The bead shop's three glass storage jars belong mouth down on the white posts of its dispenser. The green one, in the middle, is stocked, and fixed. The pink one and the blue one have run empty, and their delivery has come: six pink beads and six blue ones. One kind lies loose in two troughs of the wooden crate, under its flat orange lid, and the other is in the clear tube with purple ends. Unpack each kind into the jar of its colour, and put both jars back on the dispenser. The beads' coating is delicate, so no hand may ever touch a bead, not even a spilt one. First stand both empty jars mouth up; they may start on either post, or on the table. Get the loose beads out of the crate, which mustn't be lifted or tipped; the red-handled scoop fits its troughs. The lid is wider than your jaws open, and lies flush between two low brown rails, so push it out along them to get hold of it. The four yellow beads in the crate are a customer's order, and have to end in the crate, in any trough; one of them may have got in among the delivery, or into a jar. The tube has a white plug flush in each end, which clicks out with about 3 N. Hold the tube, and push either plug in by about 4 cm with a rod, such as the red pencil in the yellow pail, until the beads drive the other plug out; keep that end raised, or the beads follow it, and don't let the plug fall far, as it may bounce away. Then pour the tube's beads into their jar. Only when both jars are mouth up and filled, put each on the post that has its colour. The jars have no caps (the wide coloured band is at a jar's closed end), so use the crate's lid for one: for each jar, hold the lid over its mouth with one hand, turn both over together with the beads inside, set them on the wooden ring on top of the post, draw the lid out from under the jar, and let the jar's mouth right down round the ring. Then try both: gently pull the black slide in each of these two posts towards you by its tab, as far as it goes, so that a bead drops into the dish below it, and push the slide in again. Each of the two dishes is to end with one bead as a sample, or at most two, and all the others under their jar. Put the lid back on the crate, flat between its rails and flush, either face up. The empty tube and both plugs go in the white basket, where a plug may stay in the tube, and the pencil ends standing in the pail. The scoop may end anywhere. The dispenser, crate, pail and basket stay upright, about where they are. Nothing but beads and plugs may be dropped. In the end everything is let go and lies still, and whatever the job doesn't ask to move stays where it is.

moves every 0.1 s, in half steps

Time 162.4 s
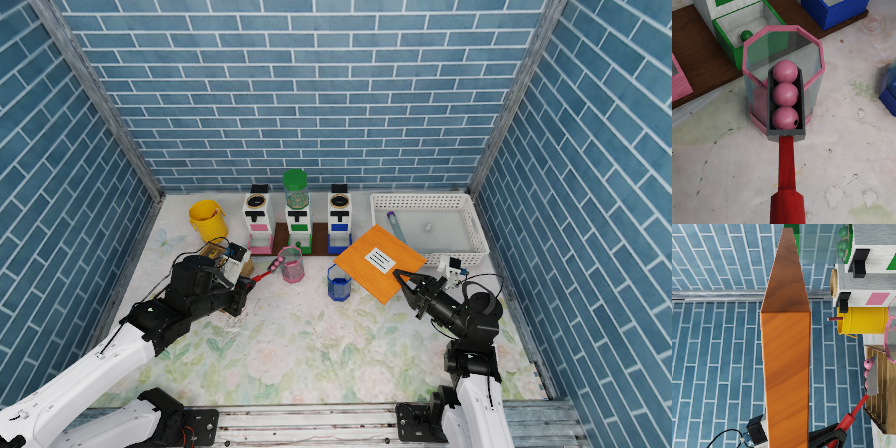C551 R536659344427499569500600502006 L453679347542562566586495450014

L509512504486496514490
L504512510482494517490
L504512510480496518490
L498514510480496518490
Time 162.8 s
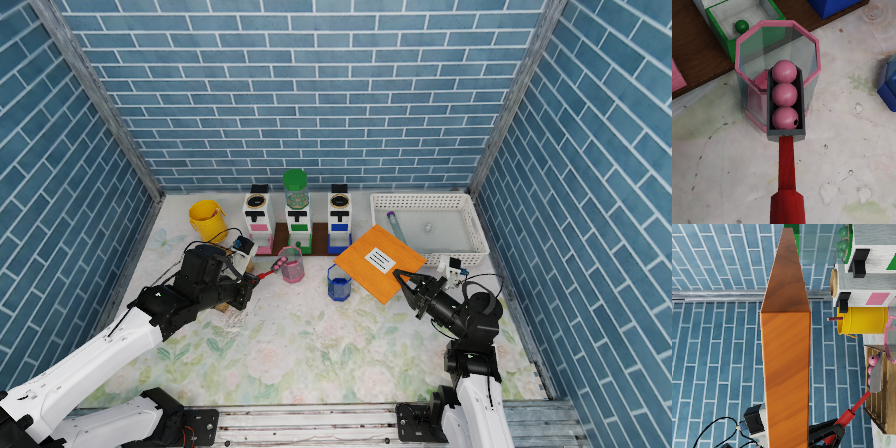C551 R536659344427499569500600502006 L455678349539569561587495450014

L497516507480496518490
L494514504482496518490
L493514501482496517490
L493512501482498517490
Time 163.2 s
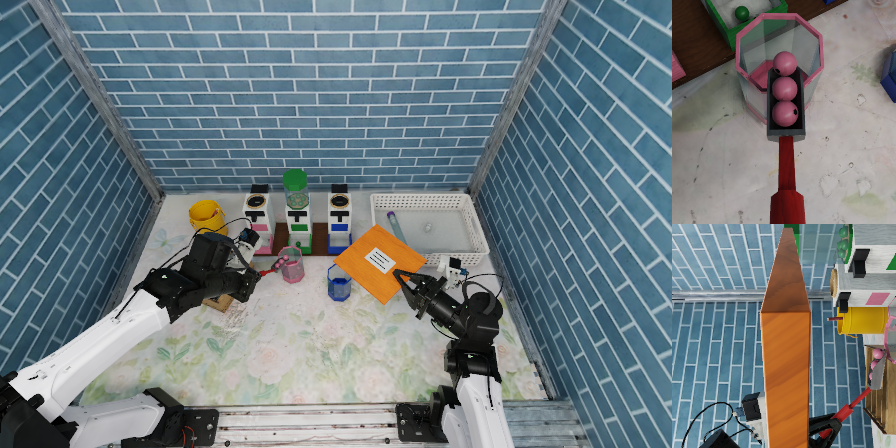C551 R536659344427499569500600502006 L456677350535575556587495451014

L496512500482498517490
L496512500482498517490
L494512500482498517490
L494512500482498517490
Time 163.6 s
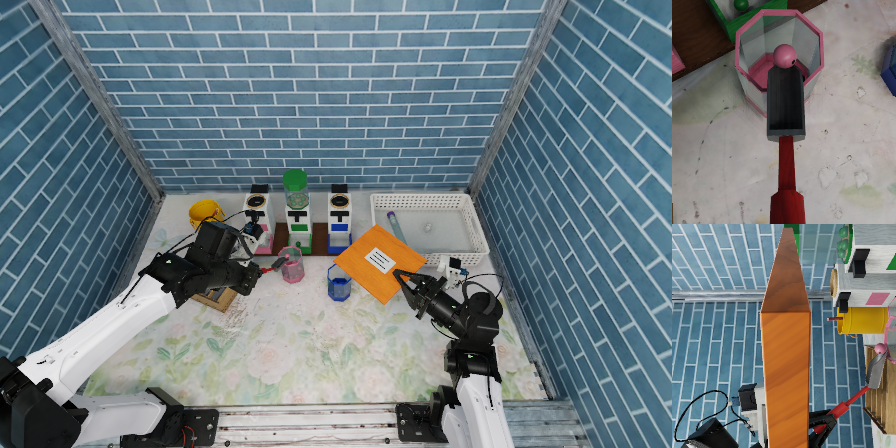C551 R536659344427499569500600502006 L456675351533579551587495451014

L494512500482498517490
L494514500482498517490
L494514500482498517490
L496512500484498517490
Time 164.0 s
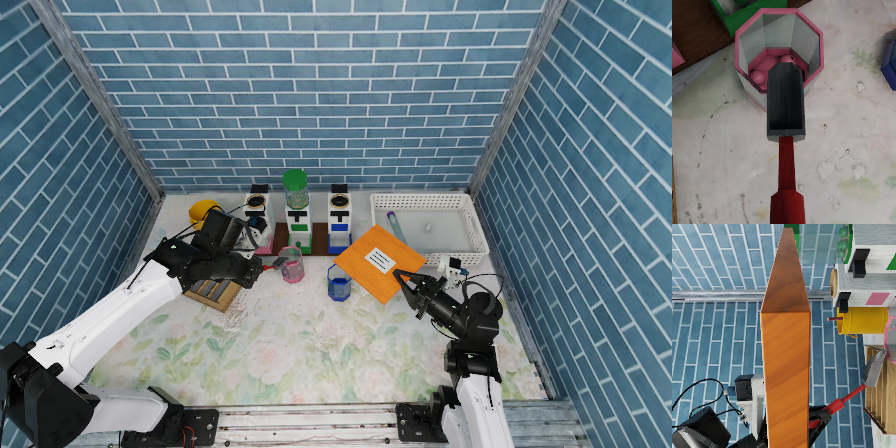C551 R536659344427499569500600502006 L457673353530584545587495452014

L497510503485498516490
L497512503488498514490
L495516502490498513490
L493520497493498512490
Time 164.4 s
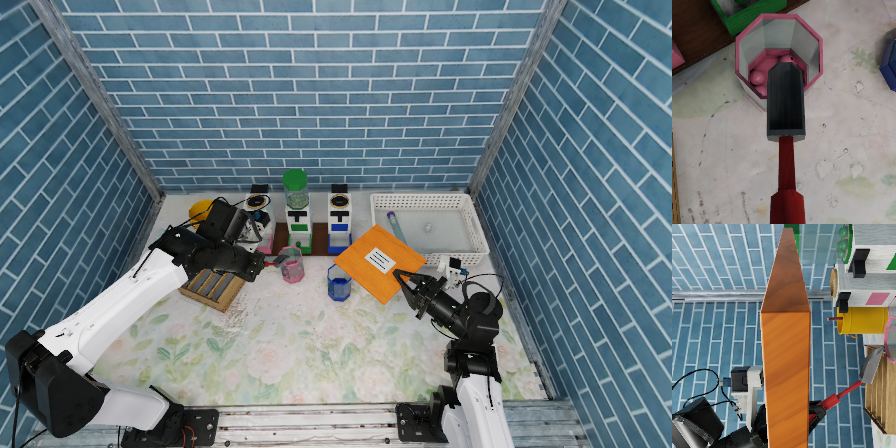C551 R536659344427499569500600502006 L458671354528586543588495452014

L493522497494500510490
L493520497495500511490
L494520498496500509490
L494518500496498509490
L494518500496500509490
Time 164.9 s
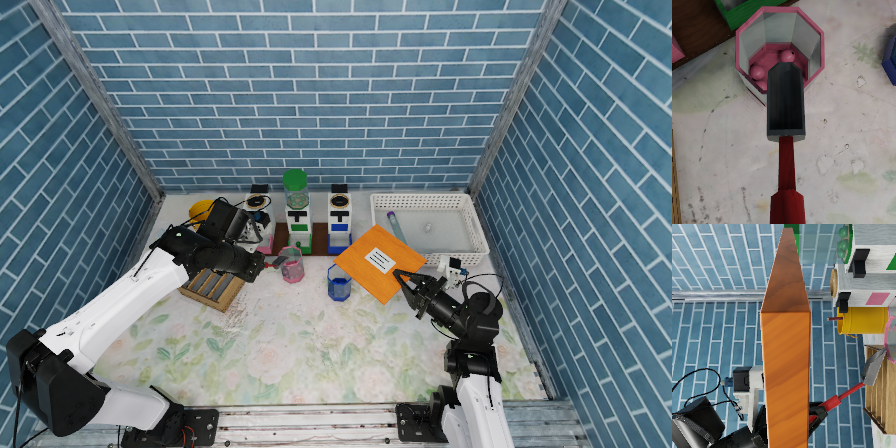C551 R536659344427499569500600502006 L458672354527587541588496452014

L494516500496500509490
L496512498498500506490
L498504499
hold
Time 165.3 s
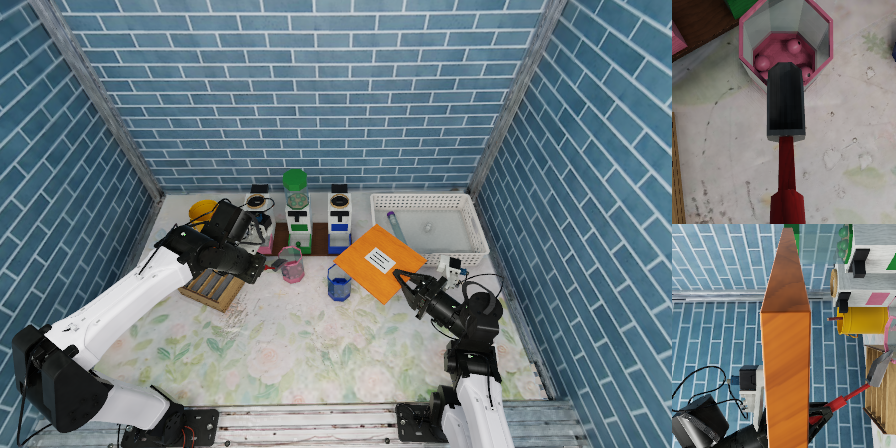C551 R536659344427499569500600502006 L457674354524588540588498453014

hold
hold
hold
L495492496498498504490
L492486493498496506490
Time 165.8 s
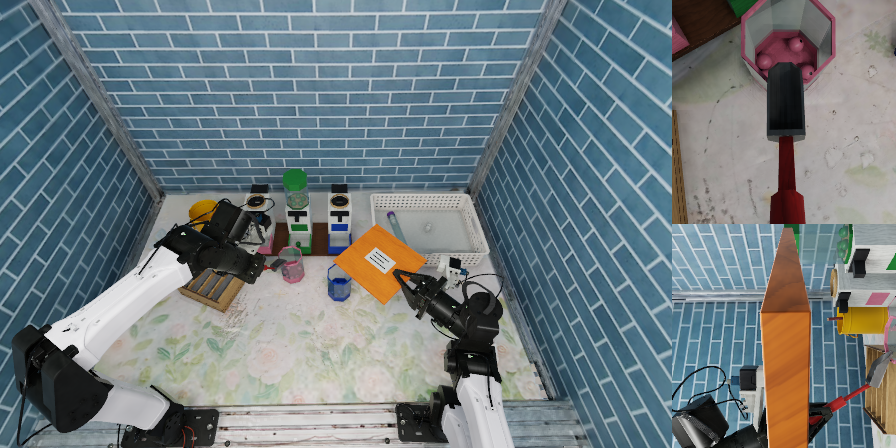C551 R536659344427499569500600502006 L457673354523589540588498453014

L476466495503488503490
L460454499508482501490
L434458493512472498490
L414460484516466498490
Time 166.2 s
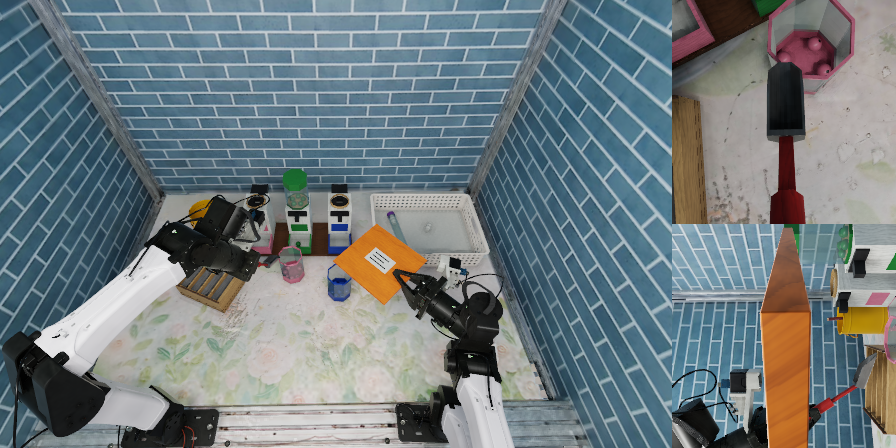C551 R536659344427499569500600502006 L452669353519587545591501459014

L412468482516466498490
L412488477512466498490
L411500479510464497490
L414506482509466499490
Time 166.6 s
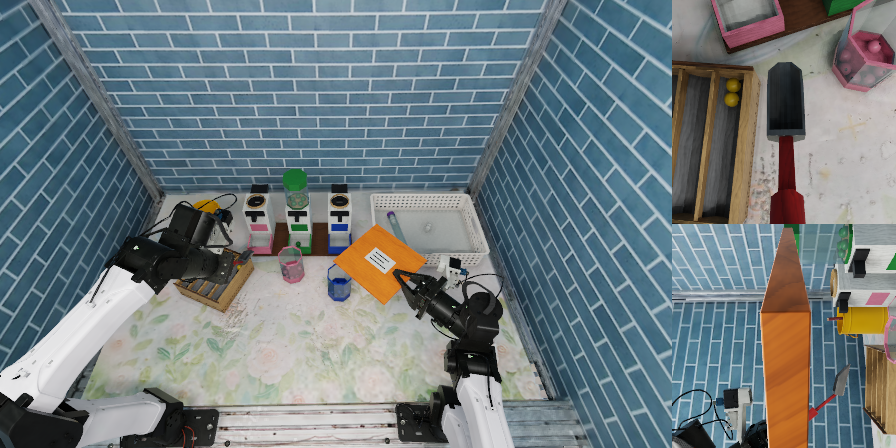C551 R536659344427499569500600502006 L439665350512584553597503474014

L412500482513466499490
L414494484516466498490
L419496486516468498490
L418494490517466496490
